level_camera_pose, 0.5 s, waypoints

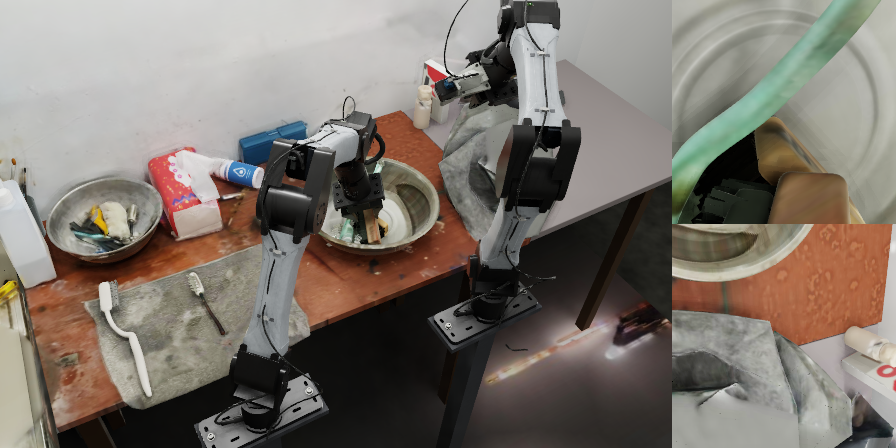R 255 698 1019, -27 87 41, -38 -48 79, 21. L 66 952 967, 25 96 14, 96 -26 6, 38. Camera 1007, 0 71 70, 100 0 0
R564674505473587541462452579021 L516738492525596514596474506038

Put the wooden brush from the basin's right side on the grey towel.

R564674505473587541463452579021 L515720492526595517596473505034
